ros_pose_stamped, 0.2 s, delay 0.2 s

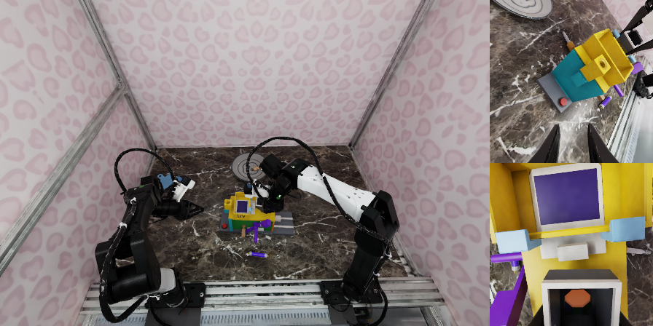R 270 -24 150, 4 28 -96, 99 -16 -1, 40. L 252 233 167, 24 -79 -57, -58 -59 56, 29. Camera -140 64 874, 66 -1 -75, -2 -100 0
right_pose: {position: {x: 0.2699, y: -0.0236, z: 0.1499}, orientation: {x: -0.755, y: -0.639, z: -0.108, w: 0.097}}
right_gripper: {position: 0.0398}
left_pose: {position: {x: 0.2523, y: 0.2329, z: 0.1665}, orientation: {x: 0.856, y: -0.226, z: 0.245, w: 0.394}}
left_gripper: {position: 0.0294}

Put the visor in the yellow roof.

right_pose: {position: {x: 0.2735, y: -0.0268, z: 0.1487}, orientation: {x: -0.909, y: -0.394, z: -0.122, w: 0.062}}
right_gripper: {position: 0.0000}
left_pose: {position: {x: 0.2523, y: 0.2327, z: 0.1664}, orientation: {x: 0.856, y: -0.227, z: 0.245, w: 0.394}}
left_gripper: {position: 0.0304}
